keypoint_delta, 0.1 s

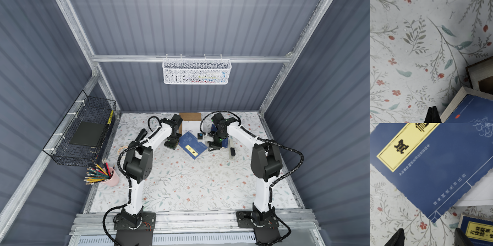R 149 817 477, -35 94 0, 5 1 100, 51. L -69 830 486, 7 99 9, 40 -11 91, 0. Camera 913, 0 78 63, 100 0 0

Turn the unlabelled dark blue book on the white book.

R503518504501501495499500504 L503506505500500500500500500
